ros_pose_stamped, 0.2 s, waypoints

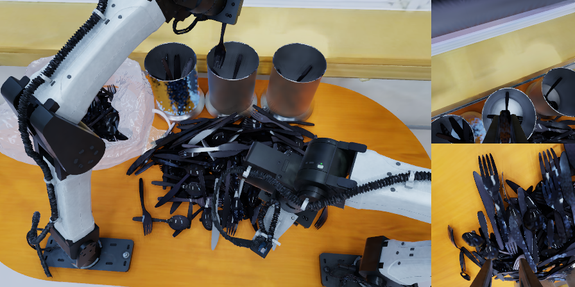R 105 -110 108, 17 3 -99, 48 87 11, 26. L 443 21 317, 72 -28 -64, -35 -93 1, 11. Camera -97 -1 711, 48 5 -87, 7 -100 -2
right_pose: {position: {x: 0.1047, y: -0.1100, z: 0.1079}, orientation: {x: 0.254, y: 0.963, z: 0.035, w: 0.079}}
right_gripper: {position: 0.0262}
left_pose: {position: {x: 0.4426, y: 0.0214, z: 0.3171}, orientation: {x: 0.890, y: -0.162, z: 0.418, w: 0.080}}
left_gripper: {position: 0.0106}

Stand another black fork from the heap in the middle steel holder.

right_pose: {position: {x: 0.0922, y: -0.1309, z: 0.0879}, orientation: {x: 0.231, y: 0.969, z: -0.020, w: 0.083}}
right_gripper: {position: 0.0254}
left_pose: {position: {x: 0.4578, y: 0.0044, z: 0.3191}, orientation: {x: 0.876, y: -0.168, z: 0.444, w: 0.086}}
left_gripper: {position: 0.0000}
